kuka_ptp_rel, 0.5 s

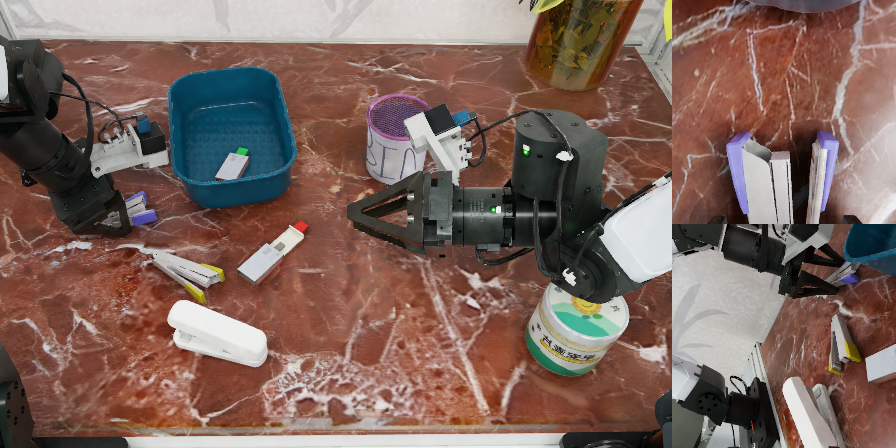R joints 34 88 19 55 -46 51, 211 -17 141, 15 97 -17, 44 -22 -87, 38. L joints 6 101 54 -34 17 65, 322 289 17, 17 -27 -95, -87 -50 -1, 52. Camera -164 24 571, 65 -2 -76, -1 -100 2

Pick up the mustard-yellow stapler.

R: GRIP(37.5)
L: PTP_REL {A1 1.46, A2 -3.66, A3 1.99, A4 -6.03, A5 0.23, A6 1.49}
L: GRIP(52.1)
